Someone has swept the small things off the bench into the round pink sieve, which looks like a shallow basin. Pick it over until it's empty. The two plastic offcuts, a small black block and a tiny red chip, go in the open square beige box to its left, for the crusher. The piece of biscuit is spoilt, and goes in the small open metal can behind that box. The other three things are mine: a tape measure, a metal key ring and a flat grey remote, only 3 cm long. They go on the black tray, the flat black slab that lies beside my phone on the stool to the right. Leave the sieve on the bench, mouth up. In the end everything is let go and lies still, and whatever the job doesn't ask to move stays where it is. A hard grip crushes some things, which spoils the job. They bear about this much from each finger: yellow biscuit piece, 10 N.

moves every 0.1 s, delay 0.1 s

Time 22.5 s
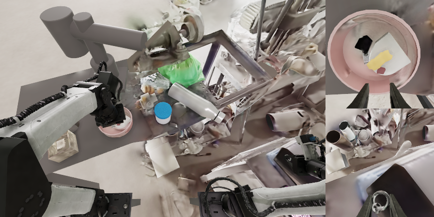C559 R632660284497585553600502502025 L450638313493599516596502529031

R507504493 L502513498
R507507495 L502513503
R507507498 L502511507503498499500
R508508499 L501512507503498499500
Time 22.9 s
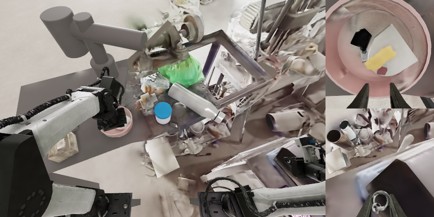C559 R632663282496585553600504501025 L451642311493599513596503528031

R508505499 L501509506503499499500
R507505500 L500504508503499499500
R507505500 L499502510503499499500
R506507500 L498501510
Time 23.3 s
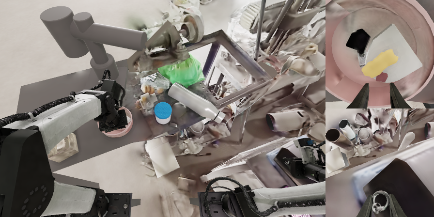C559 R633665282497585553600503502025 L451645311493599514596503529031

R504506499 L498500509
R504506499 L498499508
R503506499 L498499508
R502505499 L498499508
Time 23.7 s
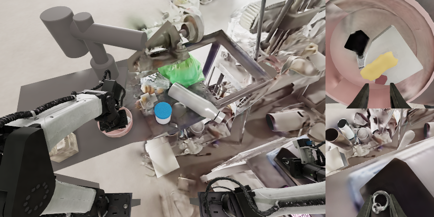C559 R634667282497585553600502502025 L451646311493599514596503529031

R501503499 L499499508
R501502499 L499498508
R500502499 L499499508
R500502498 L499499507
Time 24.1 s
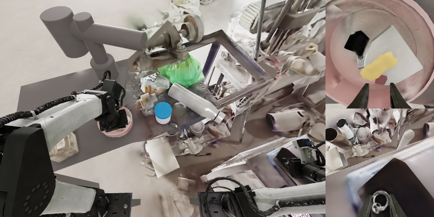C559 R634668282498585553600501502025 L451646312493599514596503529031

R500502498 L499499506
R500501499 L499499504
L499498503
L500499501
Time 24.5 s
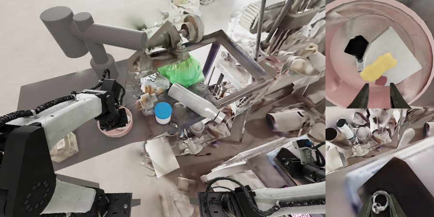C559 R634668282498585553600502502025 L451646313493599516596502530031

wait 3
L500497500
L500494500
L500494502
L499495503
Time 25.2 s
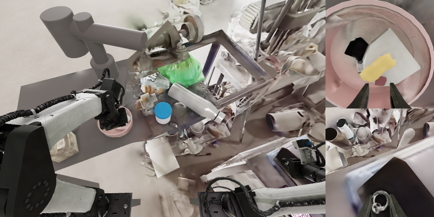C559 R634668282498585553600502502025 L451645314494598516596501530031

L499497503
L499499502
L499500500
L500501498
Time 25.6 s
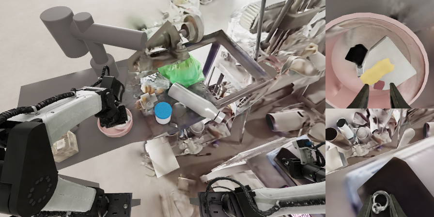C559 R634668282498585553600502502025 L450645316494598517596501530031

L499500497
L500500497
L500499497
L500499497
L500499497
L500499497
L500499497
L500499497
L500499498
hold
L500498498
L501497497
L501497495
L501498494
L501498495
L501499495
L501499495
L501499495
L500499495
L500499495
L500499495
L500499495
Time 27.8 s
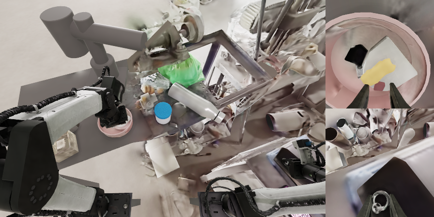C559 R634668282498585553600502502025 L450645316494598517596501530031

L500500496
L500500497
L500501498
hold
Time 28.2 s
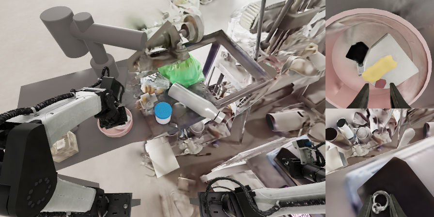C559 R634668282498585553600502502025 L450645315494598517596501530031

hold
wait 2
R500500500500500500514 L500500500500500500478
R500500500500500500511 L500500500500500500478
R500500500500500500506 L500500500500500500489
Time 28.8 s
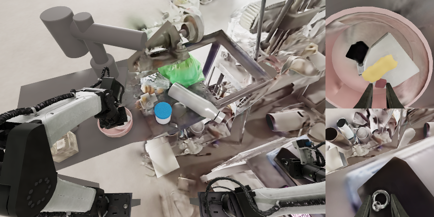C559 R634668282498585553600502502033 L450645315494598516596501530017

L500500500500500500495
L500500500500500500495
L500500500500500500495
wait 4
R500494500 L501494499
R500489500 L502488498
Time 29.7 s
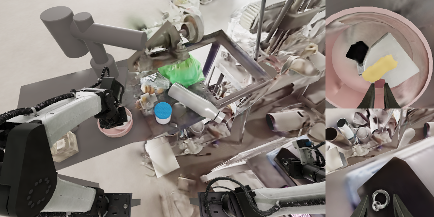C559 R634668282497585553600502502036 L450645315494598516596501530014

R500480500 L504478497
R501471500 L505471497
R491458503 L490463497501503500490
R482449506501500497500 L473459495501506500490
